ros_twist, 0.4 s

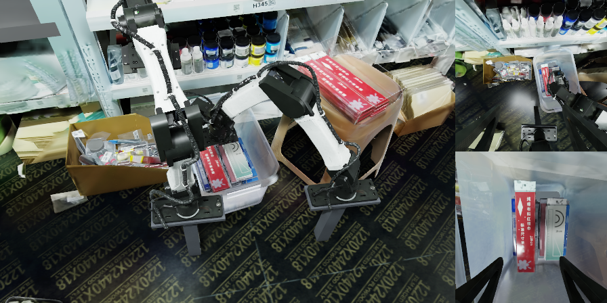R 286 121 246, 31 5 -95, 21 -98 2, 86. L 274 277 612, 48 2 -88, 2 -100 -1, 94. Camera -499 177 1250, 59 -7 -80, -12 -99 0

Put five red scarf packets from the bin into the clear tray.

right_twist: {linear: {x: 0.000, y: 0.009, z: -0.084}, angular: {x: -0.01, y: 0.01, z: 0.00}}
right_gripper: {position: 0.085}
left_twist: {linear: {x: 0.000, y: 0.000, z: 0.000}, angular: {x: 0.00, y: 0.00, z: 0.00}}
left_gripper: {position: 0.094}
